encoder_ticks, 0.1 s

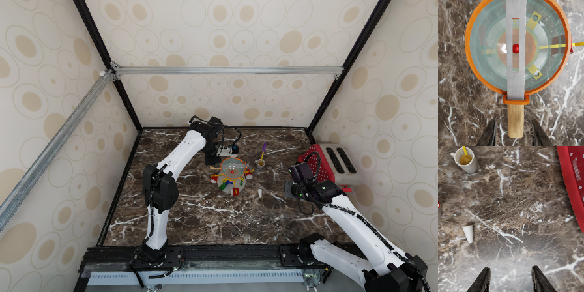R joints 20 56 48 -56 14 29, 228 -262 155, 48 -7 -88, -20 -98 -3, 43. L joints -30 117 116 -79 12 57, 354 60 181, 5 -27 -96, -100 -4 -4, 33. Camera -120 66 885, 63 -2 -77, -2 -100 1
2278,2684,2599,1406,2209,2382,43,1710,3376,3370,1152,2184,2695,33

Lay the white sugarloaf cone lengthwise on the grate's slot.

2354,2750,2572,1486,2230,2427,42,1724,3376,3386,1113,2175,2703,34
